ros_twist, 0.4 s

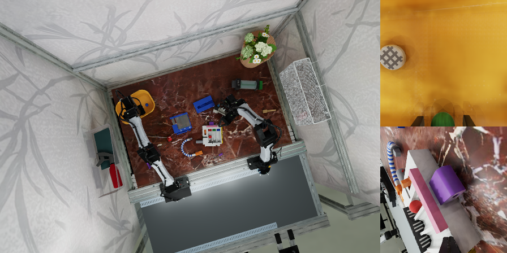R 304 -94 39, -36 69 -63, 29 -56 -78, 0. L 546 412 25, 21 5 -98, 19 -98 -1, 35. Camera 285 116 1378, 5 -1 -100, -27 -96 0

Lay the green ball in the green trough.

right_twist: {linear: {x: 0.000, y: 0.000, z: 0.000}, angular: {x: 0.00, y: 0.00, z: 0.00}}
right_gripper: {position: 0.000}
left_twist: {linear: {x: -0.001, y: 0.000, z: 0.003}, angular: {x: -0.01, y: 0.00, z: 0.01}}
left_gripper: {position: 0.016}
